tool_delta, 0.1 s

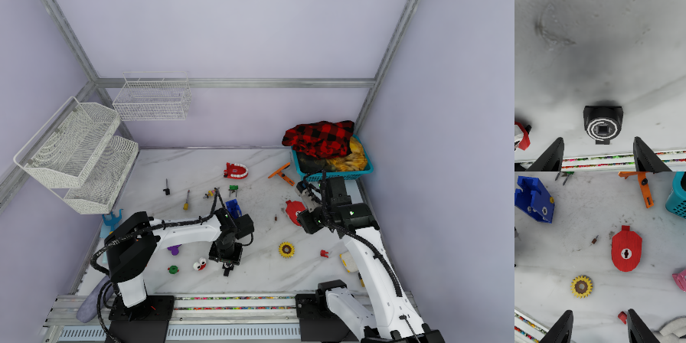R 162 660 334, -25 86 44, 86 0 50, 49. L -107 842 245, -5 99 -15, 98 2 -18, 61. Camera 883, 0 79 62, 100 -1 0

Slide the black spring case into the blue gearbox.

R500500500500500500499 L502503510498501501501
